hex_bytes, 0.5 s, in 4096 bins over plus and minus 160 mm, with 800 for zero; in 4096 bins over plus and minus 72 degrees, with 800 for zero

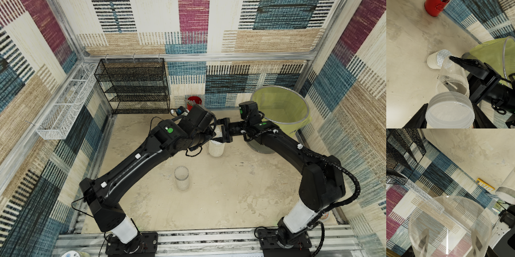R 63 628 488, -92 36 13, 13 61 -78, 53. L 37 556 423, 34 72 61, 77 -58 26, 55. Camera 885, -1 78 63, 100 1 0

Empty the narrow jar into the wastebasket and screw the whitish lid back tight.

8028037FC8008037FCDFC8048098A98027FE97CD96
